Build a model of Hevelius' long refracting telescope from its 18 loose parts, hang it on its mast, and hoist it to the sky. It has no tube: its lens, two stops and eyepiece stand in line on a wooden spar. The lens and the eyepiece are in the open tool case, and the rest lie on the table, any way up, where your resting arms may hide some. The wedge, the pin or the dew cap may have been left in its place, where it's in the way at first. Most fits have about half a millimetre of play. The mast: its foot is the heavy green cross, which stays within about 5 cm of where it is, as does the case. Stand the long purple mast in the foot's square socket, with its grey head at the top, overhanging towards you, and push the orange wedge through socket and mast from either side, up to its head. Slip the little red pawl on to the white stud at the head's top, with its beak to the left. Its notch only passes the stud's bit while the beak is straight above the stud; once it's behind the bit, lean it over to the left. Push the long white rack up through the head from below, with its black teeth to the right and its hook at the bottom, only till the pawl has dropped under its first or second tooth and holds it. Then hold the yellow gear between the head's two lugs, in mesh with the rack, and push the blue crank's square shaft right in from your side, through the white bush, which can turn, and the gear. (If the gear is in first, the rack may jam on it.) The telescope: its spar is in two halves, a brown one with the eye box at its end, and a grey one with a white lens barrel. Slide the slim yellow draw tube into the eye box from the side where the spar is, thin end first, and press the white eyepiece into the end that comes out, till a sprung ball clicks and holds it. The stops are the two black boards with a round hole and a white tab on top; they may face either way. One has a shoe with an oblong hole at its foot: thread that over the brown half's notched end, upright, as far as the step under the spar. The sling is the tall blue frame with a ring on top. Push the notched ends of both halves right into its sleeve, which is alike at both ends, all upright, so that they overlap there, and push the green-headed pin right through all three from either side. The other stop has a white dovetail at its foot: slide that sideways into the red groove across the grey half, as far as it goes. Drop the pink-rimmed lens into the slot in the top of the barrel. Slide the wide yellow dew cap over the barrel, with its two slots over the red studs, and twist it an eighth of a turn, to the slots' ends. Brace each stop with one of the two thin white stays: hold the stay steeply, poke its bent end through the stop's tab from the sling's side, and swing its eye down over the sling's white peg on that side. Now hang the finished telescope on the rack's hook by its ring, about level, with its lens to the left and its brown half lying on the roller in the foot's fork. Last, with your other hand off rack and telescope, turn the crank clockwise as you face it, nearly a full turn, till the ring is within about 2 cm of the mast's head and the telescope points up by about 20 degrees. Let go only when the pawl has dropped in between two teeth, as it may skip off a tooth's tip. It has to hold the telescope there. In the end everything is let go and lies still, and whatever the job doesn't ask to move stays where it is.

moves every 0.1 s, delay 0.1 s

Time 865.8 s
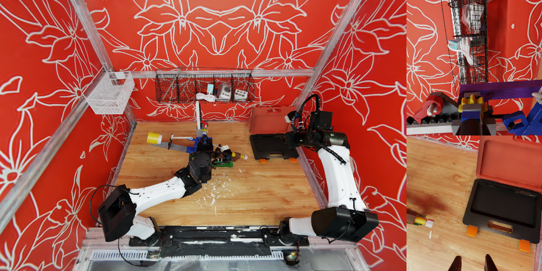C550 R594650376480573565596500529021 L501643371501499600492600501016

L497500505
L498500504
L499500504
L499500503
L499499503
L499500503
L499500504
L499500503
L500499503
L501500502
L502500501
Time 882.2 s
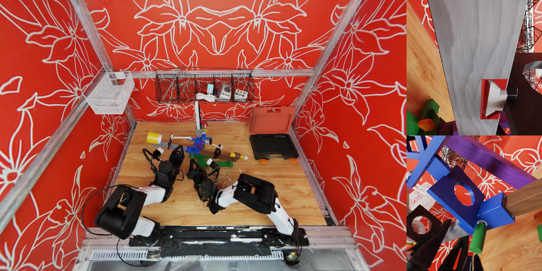C550 R484682365465488593543586528000 L468677380518505598535406498038

L500500500500501500492
L499500500500500500492
L500500500500500500492
L500500500500500500492
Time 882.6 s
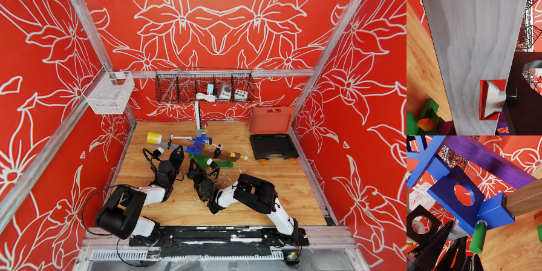C550 R484682365465488593543586528000 L468677380519505598535406498027

L500500500500500500492
L499501500500500500492
L499502500499499501492
L499502500499499501495
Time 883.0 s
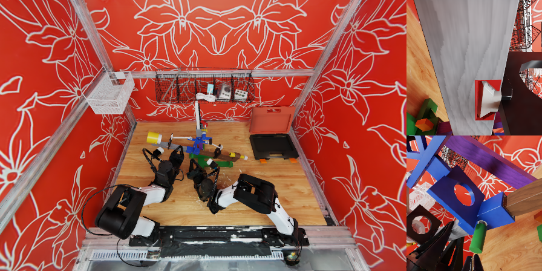C550 R484682365465488593543586528000 L469676380520504598535406497022

L499502500499499501495
L499502499499500501506
hold
L500502499
L500502500
L499502500
L500502500
L500502500
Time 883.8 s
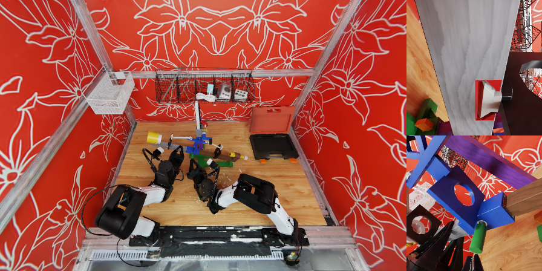C550 R484682365465488593543586528000 L469676380520504598535406497021

L500502500
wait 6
R499500501
R500499504
R501499506
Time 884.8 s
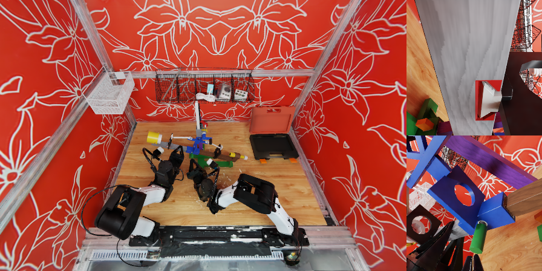C550 R484681365465487593542586528000 L469676380520505598535406497021

R502501507
R501502505
R499502504
R498502503
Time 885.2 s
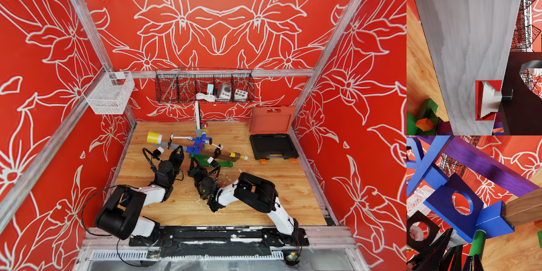C550 R485681368466487593542586528000 L469676380520505598535406497021

R497502503
R498503504
R498503505
R498503505
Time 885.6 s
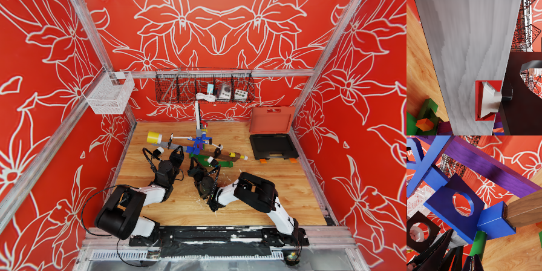C550 R485681368465487593542587528000 L469676380520505598535406497021

R498503506
R498503506
R499503505
R499503505
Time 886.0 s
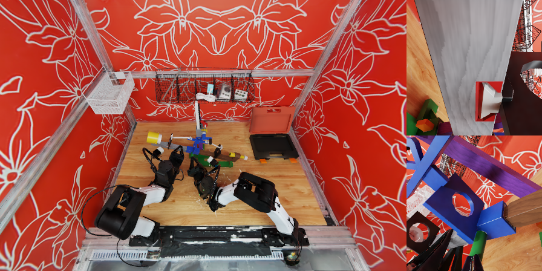C550 R485681368465487593542587528000 L468676380519505598535406497021

R499503505
R499503505
R499503504
R499503504
R499503503 L500502499
R499503503 L500502499
R499503503 L500502499
R499503503 L500502499
R499503503 L500502499
R500503503 L500502499
R500503503 L500502499
R499503503 L500502499
R499503503 L500502499
R498503499 L500502499
R497503496 L500502499
R497503493 L500502499
R497503490 L500502499
R498503490 L500502499
R498503487 L500502499
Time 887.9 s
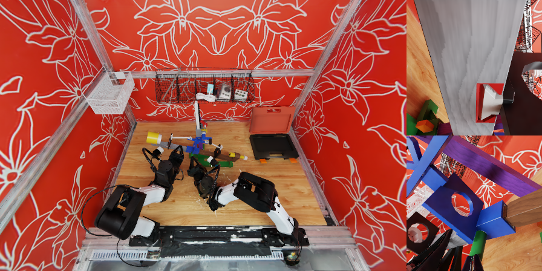C550 R485681368465487593541587528000 L468676380519504598535406497021

R498503485
R498503482
R499503484
R501503487
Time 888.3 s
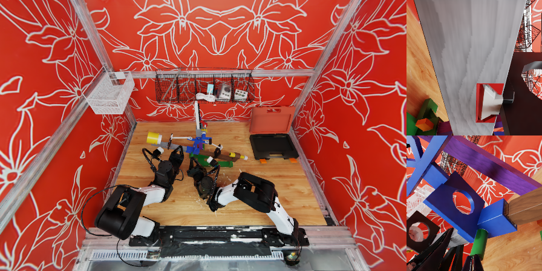C550 R484681368465487593541587528000 L469676379520504598535406497021

R501503487
R501503487
R501503487
R501503487
R501502489
R502499494
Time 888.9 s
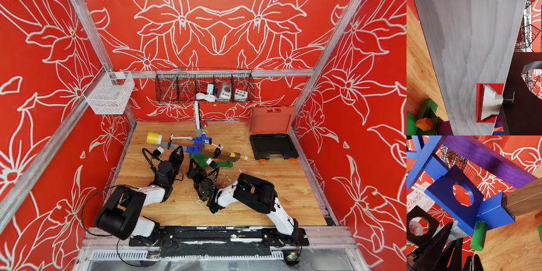C550 R484683365464488592543586528000 L469676379520504598535406497021

R503495499
R503494500
R502494500
R501494500
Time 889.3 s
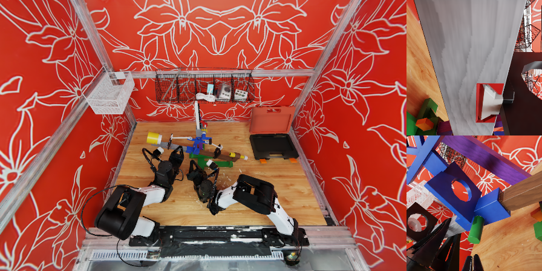C550 R484683364465489593544586527000 L469676379520504598535406497021

R500495500
R500495500
R500496500
R500496500
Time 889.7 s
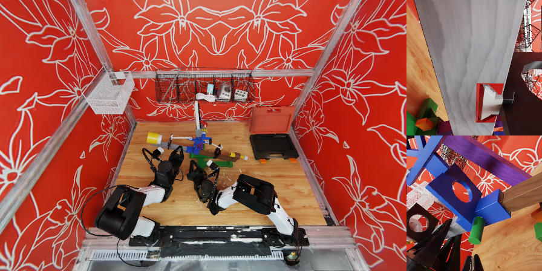C550 R484683364465488593543586527000 L469676379520504598535406497021

R500496500
R500496500
R500497501
hold
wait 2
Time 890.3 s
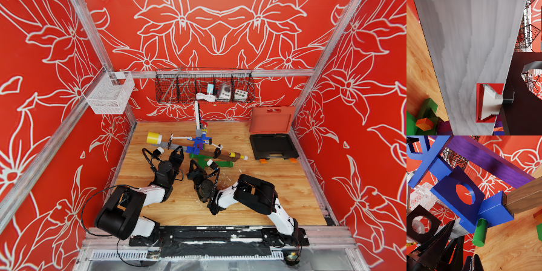C550 R484682364465488593543586528000 L469676379520504598535406497021

R502500497500499499530 L500501500500499500521
R505499494500499499530 L500501500500499500521
R509496488500499500519 L501497500502500499512
R512493484 L501491501504500497500
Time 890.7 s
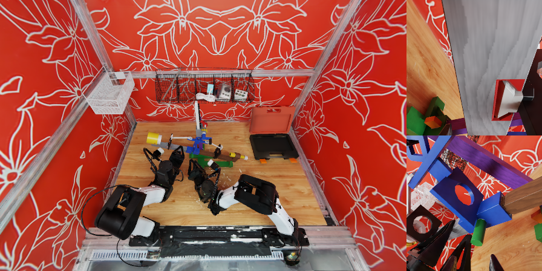C550 R486682363465488593544586527030 L468679379519508598537407501041

R515491479 L501490496504501497500
R517490476 L502490492504501497500
R520489474 L500490482504501497500
R521489473 L497490474503501497500
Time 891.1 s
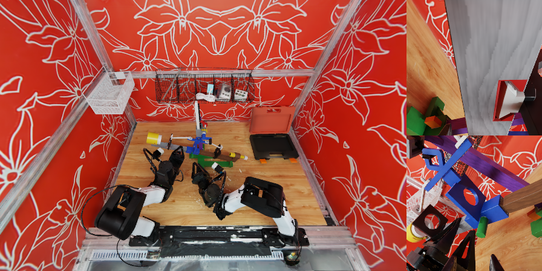C550 R491679356463488592543586528030 L468679378519508598537407500041

R522489474 L494490466503500497500
R521490476 L491491463502499498500
R515494485 L493493474502499498500
R512497488 L494494477
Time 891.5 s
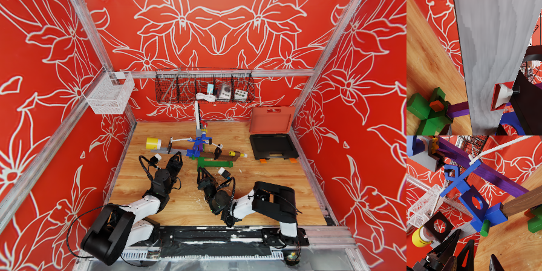C550 R498674348463487592541586529030 L466677367520507598537407499041

R509500489 L496493480502499498500
R509501488 L496491477503500497500
R506500491 L497488484504500497500
R505500494 L497490488503499497500
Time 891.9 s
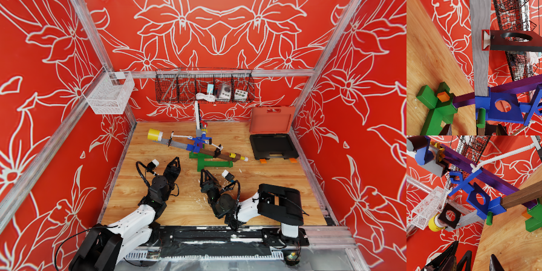C550 R501673345464487592541587528030 L465677360520507598537407499041

R504501496 L499492489502500497500
R504502495 L499493488502500497500
R503502495 L498490488503500496500
R502502495 L499490491504500496500
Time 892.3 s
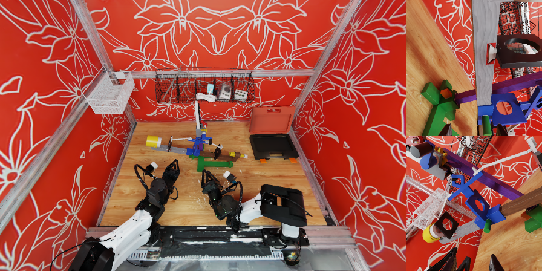C550 R502672344465487593541587528030 L464678357519508598538408500041

R502502496 L499491491503500496500
R502503496 L499490491503500496500
R502503496 L499490491504500496500
R501503496 L500490494504500496500
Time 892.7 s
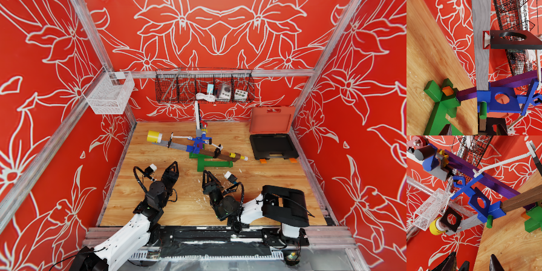C550 R503672343465487593541587528030 L464677354519508598538408500041

R500503497 L500490497504500496500
R500504498 L501490499503500496500
R500504498 L501488499504501495500
R500504498 L501486499505501495500
